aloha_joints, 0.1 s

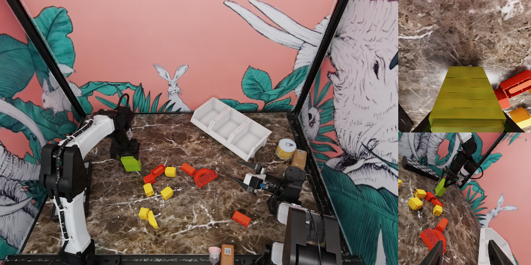R joints -14 74 14 60 -78 -39, 265 -200 199, 44 90 0, 70 -35 63, 53. L joints -11 119 100 -73 0 -16, 388 229 96, -2 0 -100, 9 -100 0, 63. Camera -144 -92 882, 65 3 -76, 1 -100 -3
[-0.190, 2.070, 1.754, -1.267, -0.003, -0.275, 0.69, -0.243, 1.285, 0.245, 1.046, -1.361, -0.686, 0.58]

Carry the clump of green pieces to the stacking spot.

[-0.196, 2.081, 1.721, -1.206, 0.006, -0.266, 0.24, -0.243, 1.285, 0.245, 1.046, -1.361, -0.686, 0.58]
